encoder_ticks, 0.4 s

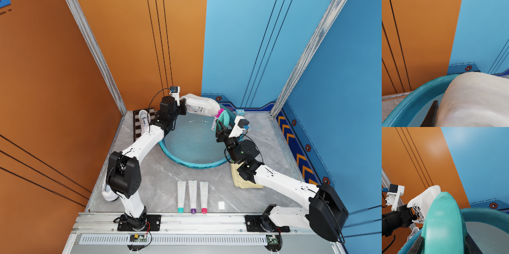R joints 41 73 45 42 24 18, 355 -82 342, 94 29 19, 34 -85 -39, 44. L joints -21 100 87 4 -2 -9, 529 111 317, 93 -31 -20, -29 -95 14, 15. Camera -124 57 882, 64 1 -77, 1 -100 0
2519,2882,2556,2528,2319,2257,44,1807,3183,3043,2092,2021,1942,15

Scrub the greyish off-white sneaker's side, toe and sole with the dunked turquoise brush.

2497,2922,2771,2318,2294,2265,34,1809,3182,3041,2094,2025,1945,0
